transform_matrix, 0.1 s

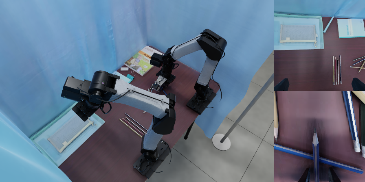R 222 -168 15, 0 5 -100, 100 1 0, 31. L 250 322 336, 51 -12 -85, 0 -99 14, 94. Camera -185 528 1005, 41 -44 -80, -75 -66 -1
right matrix: -0.013 1.000 0.000 0.222 0.999 0.013 0.052 -0.168 0.052 0.001 -0.999 0.015; gripper: 0.031
left matrix: 0.862 -0.004 0.507 0.250 0.067 -0.990 -0.121 0.322 0.503 0.138 -0.853 0.336; gripper: 0.094

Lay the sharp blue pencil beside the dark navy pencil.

right matrix: -0.013 1.000 0.000 0.221 0.999 0.013 0.052 -0.168 0.052 0.001 -0.999 0.018; gripper: 0.000
left matrix: 0.862 -0.003 0.507 0.250 0.067 -0.991 -0.120 0.322 0.502 0.137 -0.854 0.336; gripper: 0.095
